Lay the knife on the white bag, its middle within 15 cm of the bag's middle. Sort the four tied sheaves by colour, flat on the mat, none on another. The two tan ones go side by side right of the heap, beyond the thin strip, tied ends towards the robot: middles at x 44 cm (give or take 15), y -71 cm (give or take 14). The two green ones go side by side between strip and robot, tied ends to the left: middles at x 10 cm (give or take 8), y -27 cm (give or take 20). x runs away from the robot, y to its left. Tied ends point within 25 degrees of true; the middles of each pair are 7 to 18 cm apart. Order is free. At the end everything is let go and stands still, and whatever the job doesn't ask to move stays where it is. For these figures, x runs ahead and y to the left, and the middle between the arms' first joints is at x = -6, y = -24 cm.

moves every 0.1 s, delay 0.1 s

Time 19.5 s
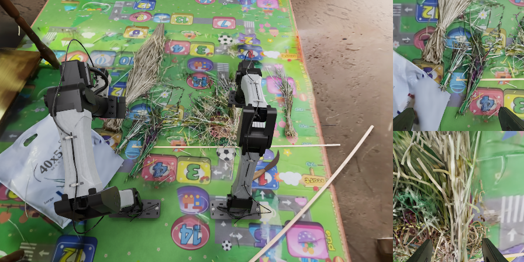C562 R547707386502599511598500483056 L426652350501588547600501497092

hold
R501510502
R503519504
R503525503
R503524496
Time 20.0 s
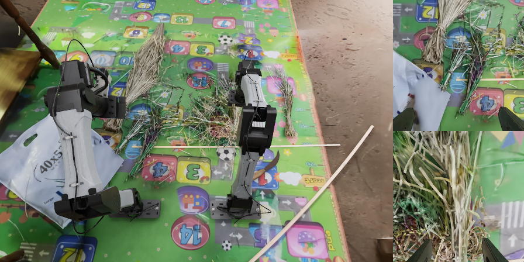C562 R547709389502599514598500483056 L426652350501588547600501497092

R502523494497499500500
R503520495
R503520495
R502520494497499500500
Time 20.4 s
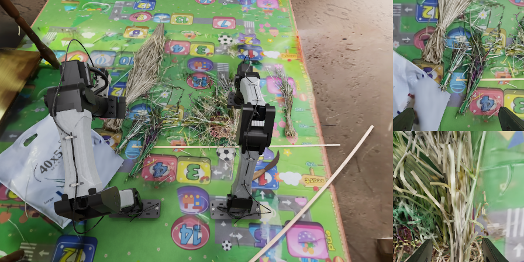C562 R547714389502599514598500483056 L426652350501588547600501497092

R503519494497500500500
R503518494497499500500
R503518494
R503517494
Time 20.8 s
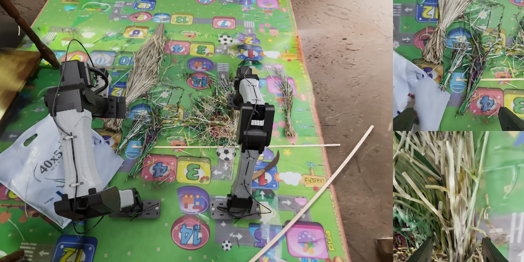C562 R547717389502599514598500483056 L426652350501588547600501497092

R502515493497500501500
R502512493
R503510493
R503509494
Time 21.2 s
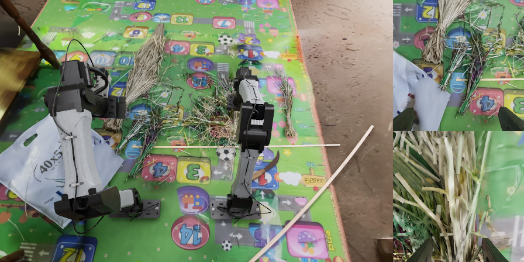C562 R547718389502599513598500483056 L426652350501588547600501497092

R502509494
R501507495
R501504497499499500460
R501502498500499500460
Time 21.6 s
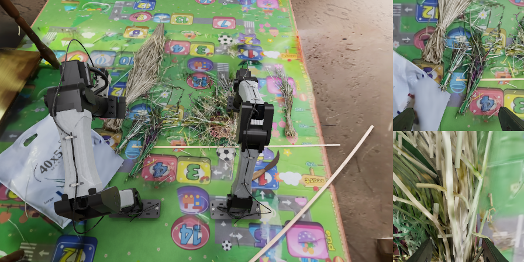C562 R547720388502599511599500483035 L426652350501588547600501497092

R501500499500499500465
R501500499500500500476
R500500499500500500477
R500500499500500500477
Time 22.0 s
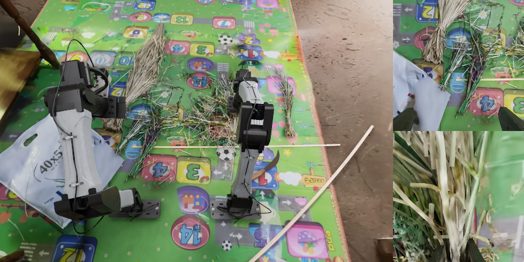C562 R547721388502599512599500483024 L426652350501588547600501497092

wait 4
R501487503
R501475506
R505461507
R508454512504500500490
R520459513507499500490
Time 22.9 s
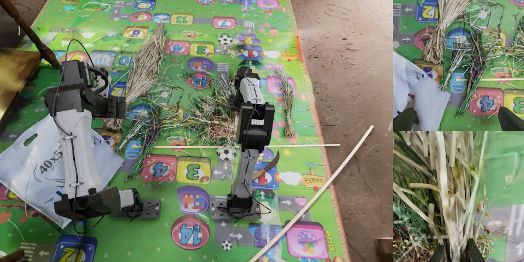C562 R548714386502600506599499483024 L426652350501588547600501497092

R530464515509499499490
R539472514509498499490
R541475516510497499490
R540482517511495499490
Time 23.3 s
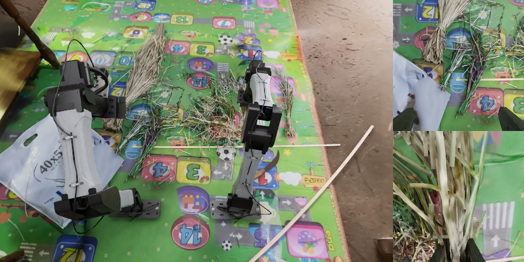C562 R559708388503599511598499482024 L426652350501588547600501497092

R539487518510494499490
R538494518510494499490
R538499519510494499490
R534509517509494500490
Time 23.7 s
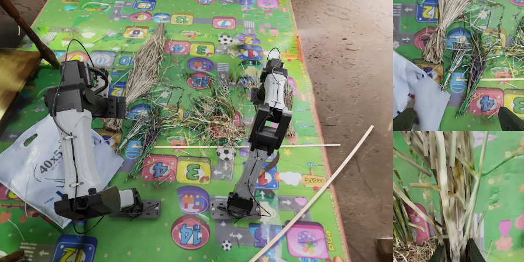C562 R573706391504598520599499485024 L426652350501588547600501497092

R530517516509494500490
R519523513507495501490
R508528506503496502490
R502529503502496502490
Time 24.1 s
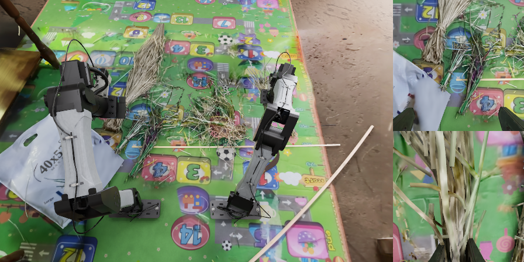C562 R585713394505596529599499488024 L426652350501588547600501497092

R499519503501497502490
R498514503
R499511505
R499513504
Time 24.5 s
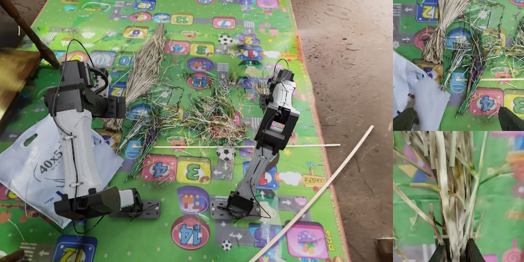C562 R585719395504596529599499490024 L426652350501588547600501497092

R498514503
R498512503
R499510503
R499510503
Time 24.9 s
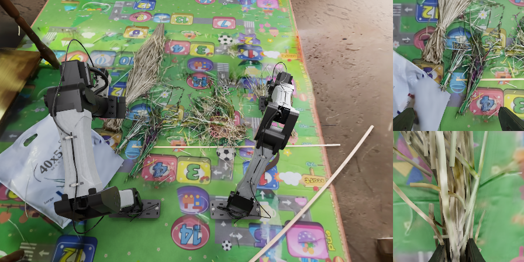C562 R585723394504596529600499490024 L426652350501588547600501497092

R499510504
R499508503
R499505503
R499502504
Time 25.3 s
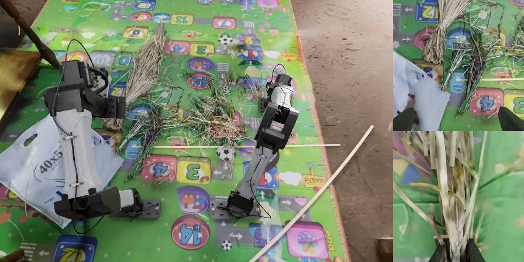C562 R584725394503596529600499490024 L426652350501588547600501497092

R499501504
R499501504
R499501504
R500500503
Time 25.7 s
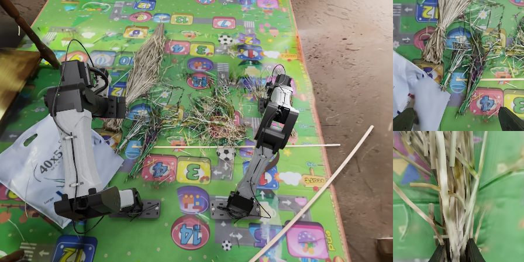C562 R584726394503596529600500491024 L426652350501588547600501497092

R500498503501500500529
R501497503501500500529
R501497503501500499522
R501497503
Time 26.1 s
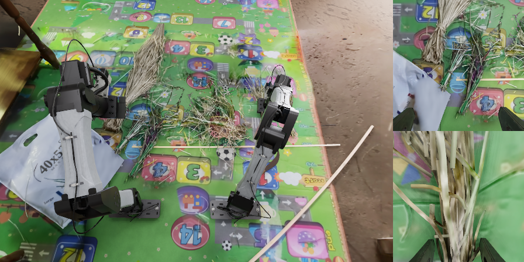C562 R584726394502596529600501491052 L426652350501588547600501497092

R501497503
R501497502
R501497502
R501498501
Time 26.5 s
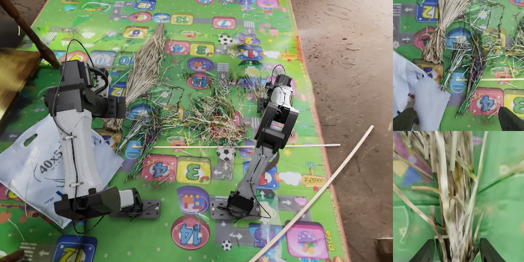C562 R584726395502596530600501491052 L426652350501588547600501497092

hold
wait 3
R502488503 L505513501498501500500
R503476506 L509526501496502500500
R502465505 L513536500493503500500
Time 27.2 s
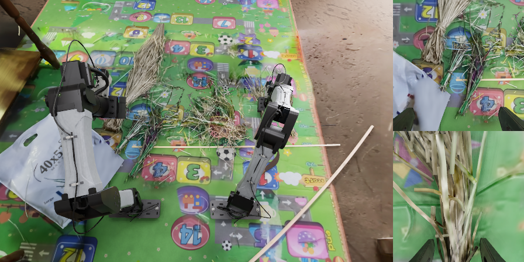C562 R585722396502596529600501491052 L427656351502589545600500495092

R500462501 L514537499491503501500
R497463493501501500500 L514536499491503501500
R497458490503502499500 L513537499490503502500
R496450485505504499500 L513540500488504502500
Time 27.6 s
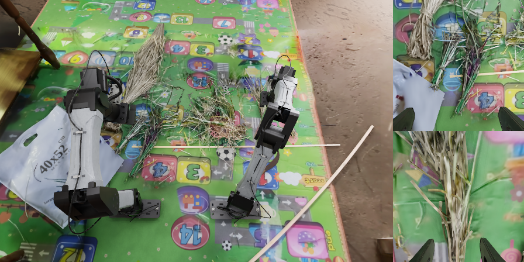C562 R584715395501596527600502491052 L432668351504593536599500489092

R496442482507506498500 L513541501487504502500
R494443476507508498500 L513542502488504502500
R493452470505509499500 L512542501488504502500
R492461465503509500508 L512542501488504503500
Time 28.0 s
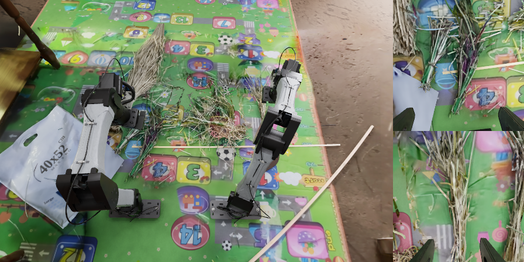C562 R582698391504594534599500487052 L437681351505597523599499483092

R493465464503509500508 L512542501488504503500
R493466462503509500508 L511542501488504503495
R493466462503510500505 L510542501488504504495
R493467461503510500507 L508543503488504504500
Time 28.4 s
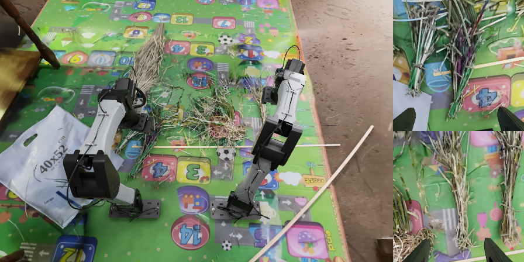C562 R580688381507593537598501480063 L441694352504599510597499478088

R493468462503510499505 L507544503488504504500
R493469461503509499506 L504544505491503503500
R493469461503509499500 L503543506494502503500
R493470461503510499506 L502528502496501502500
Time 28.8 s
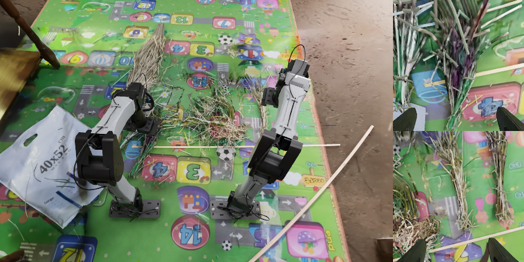C562 R577678372511591540597500474071 L443708355502600501597498475088

R493471461503510499505 L501515498497501502500
R492472461503510499507 L500506498
R493473461503510499505 L500505498
R493474462503509499506 L500505498
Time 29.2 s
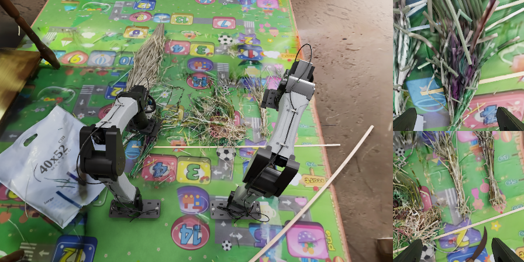C562 R575668362515589542594500467080 L443711355501600499597498474088

R493474462503509499500 L500505497
R493475462503509499506 L500503498
R493474463503510499505 L500502499
R496481473503508499500
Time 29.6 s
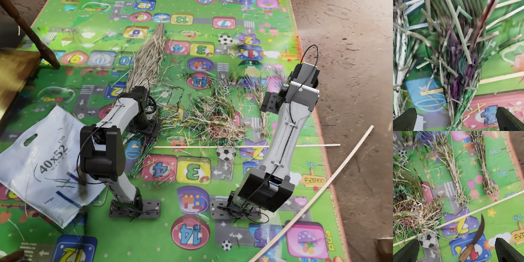C562 R572660351518589543592500461088 L443712355500600498596499474088

R497479477504507499505
R497479477504507499500
R497477476504507498500
R498481482504506498500
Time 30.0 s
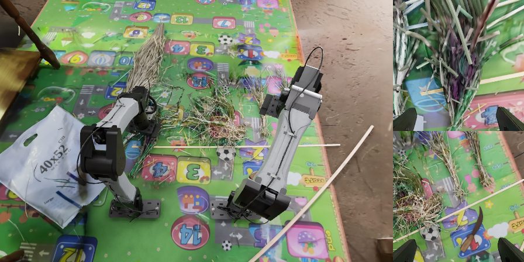C562 R570655345520588543590500457092 L443712355500600498596500474088

R498483484503505498500
R498487484502504499500
R499487484502503499500
R499487485502503499500
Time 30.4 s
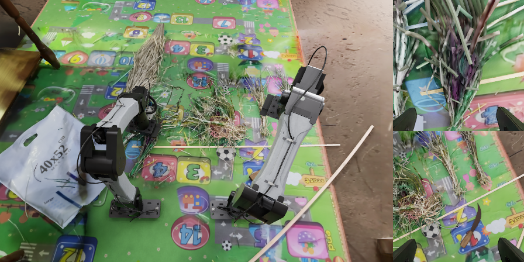C562 R570652342522587544589500455092 L443712354500600498596500474088

R498487486503503499500
R497488486502502499500
R496488486502502499500
R497488487503502499500
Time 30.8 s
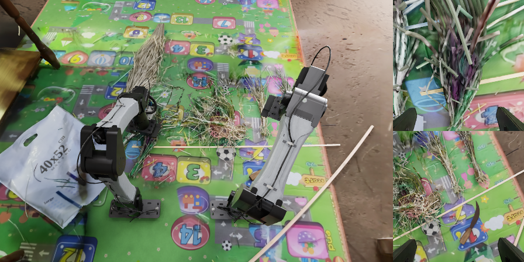C562 R570649340522587543589500454092 L443712354500600498597500474088

R497491489503502499500
R498493491
R497494492
R498495493
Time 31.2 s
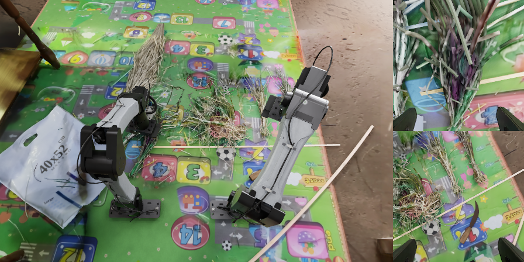C562 R570648339523587544588500453092 L443712354500600498597500474088

R498495493
R498496493
R498496494
R498498496
hold
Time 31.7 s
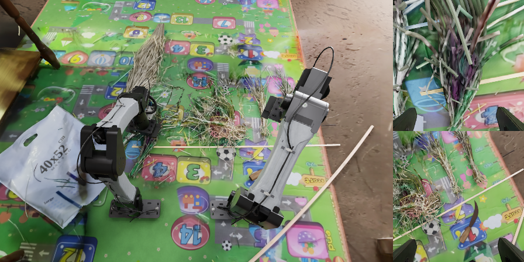C562 R569646337524586546588500453092 L443712354500600498597500474088

hold
R500502500
hold
hold
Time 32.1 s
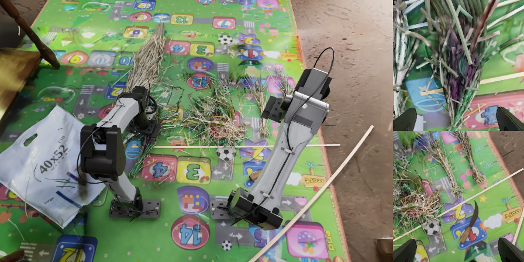C562 R569646337524586546588501452092 L443712354500600498597500474088

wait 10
L503510502500502500500
L506519504500504500500
L505525500498505500500
L502524496497504500500
L500519496498504500500
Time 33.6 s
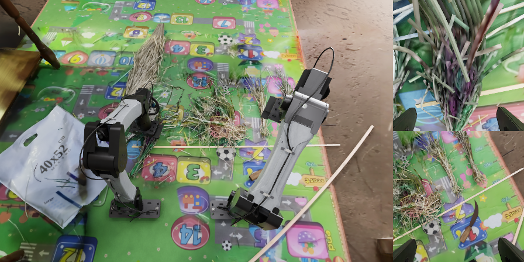C562 R569647337524586546588501452092 L445719356500600499596500472088

L500512497499503500500
L500510497499503500500
L500509498
L500511497
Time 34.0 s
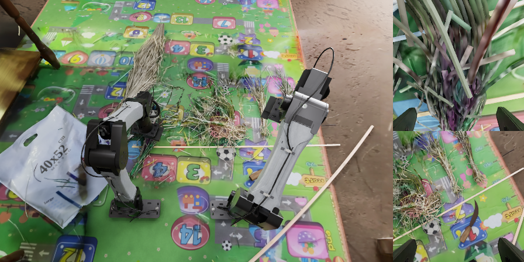C562 R569647337524586545588501452092 L445722356500600499596500471088

L500511497
L500510497
L500510497
L500508497
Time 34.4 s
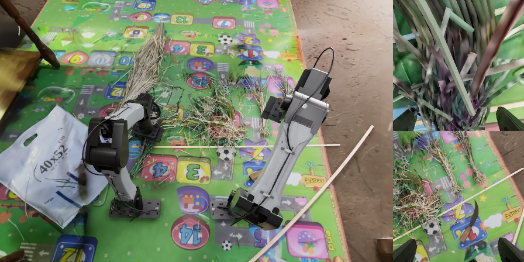C562 R569647337524586545588501452092 L445725356500600499596500471088

L499505497
L500502497
L500501498
L500502498
L500502498
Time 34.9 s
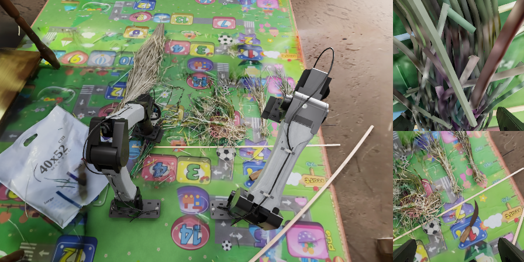C562 R569647337524586545588501452092 L445726356500600498596500471088

L500501498
L500501499500502500460
L500500499500501500460
L500500500500500500460
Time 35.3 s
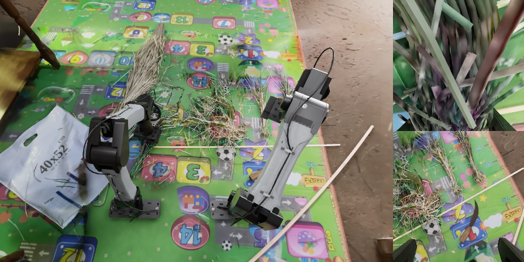C562 R569647337524586545588501452092 L445727355500600498595499469051

L500500500500500500460
L500500500500500500460
L500500500500500500460
hold
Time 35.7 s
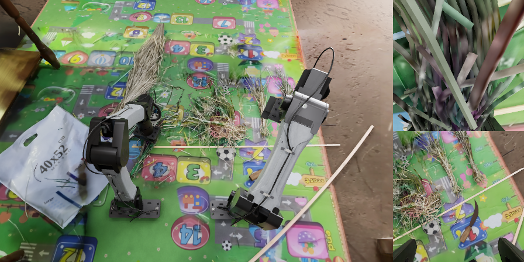C562 R569647337524586545588501452092 L445727355500600498595499469051

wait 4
L500488504
L501476507
L501462509
L502453512505500500490
L506449510507504500490
L511445507508507499490
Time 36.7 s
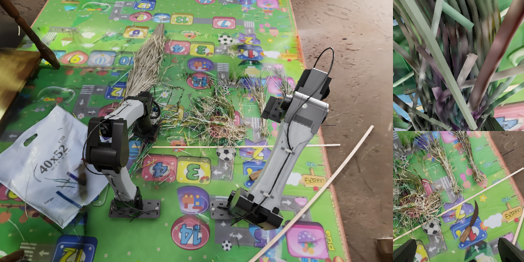C562 R569647337524586545588501452092 L445718353499600491595498468051

L518450503509514498490
L523456500509519498490
L527464495507523498490
L529469493507524498490
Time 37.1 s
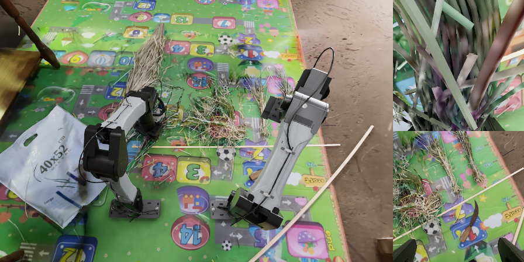C562 R569647337524586545588501452092 L452708349498600493587498451051

L531474492507524498490
L532476490506524498490
L532480488505525498490
L531483487505524498490
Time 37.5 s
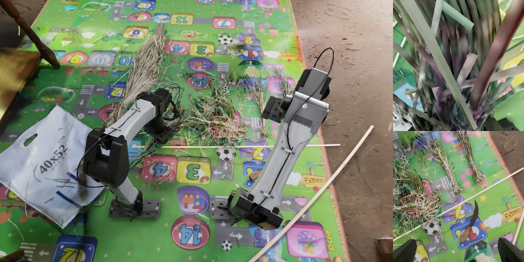C562 R569647337524586545588501452092 L463705344498600495571498430051

L531485487505524498490
L531486485504524498490
L531488484503524498490
L530489483503524498490
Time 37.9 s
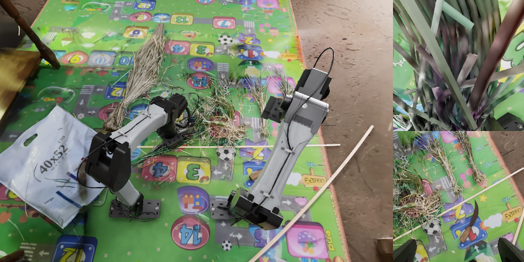C562 R569647337524586545588501452092 L474704338498600496549498413051

L530489484503524498490
L531489484503524498490
L531492485503524498490
L532495487503524497490
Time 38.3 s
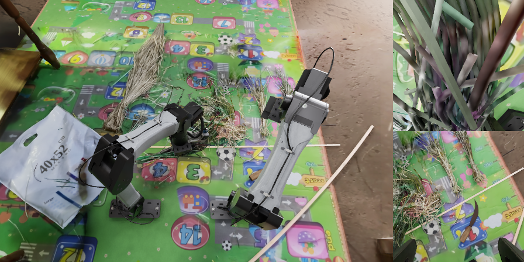C562 R569647337524586545588501452092 L484704331497600497523497403051

L530503490502524498490
L529511492502524498490
L524521494502524498490
L517527494501523499490
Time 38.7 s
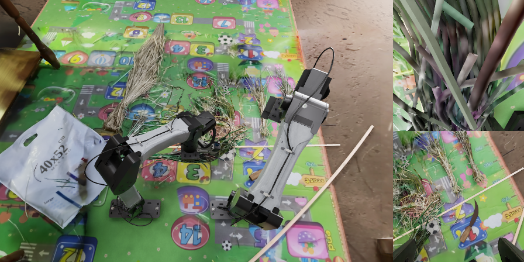C562 R569647337524586545588501452092 L494708327499600499497499400051

L507532494499517501490
L502531496499511502490
L500525497500507501490
L500514498500504501490
